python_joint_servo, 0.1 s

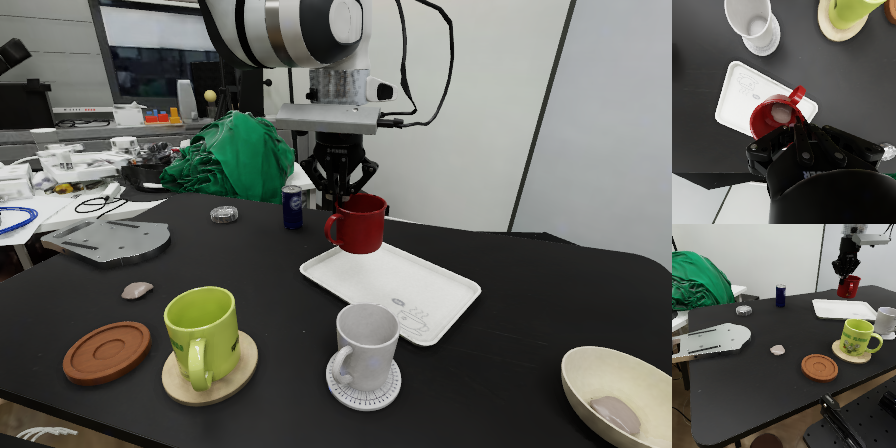R joints -9 20 -7 -124 3 146 -13, 550 -165 172, 1 -2 -100, 9 100 -2, 6. Camera 33 -261 392, 89 17 -43, 20 -98 3
arm.servo_j([-0.165, 0.354, -0.122, -2.163, 0.048, 2.552, -0.230])
arm.gripper.move(0.006)

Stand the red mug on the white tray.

arm.servo_j([-0.211, 0.497, -0.111, -1.977, 0.088, 2.485, -0.272])
arm.gripper.move(0.000)
